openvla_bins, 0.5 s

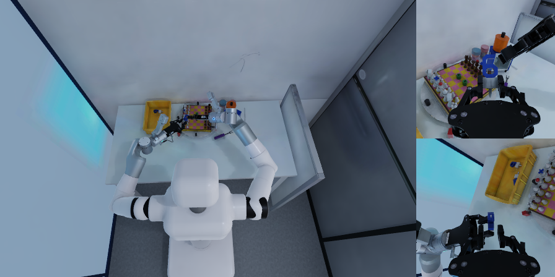R -96 -120 1257, -83 -5 56, 56 1 83, 23. L -146 -95 1280, 71 -53 45, 70 54 -47, 23. Camera 1339, 1 -47 -88

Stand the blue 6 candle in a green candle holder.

125 126 131 128 130 127 81 128 129 129 128 128 128 0
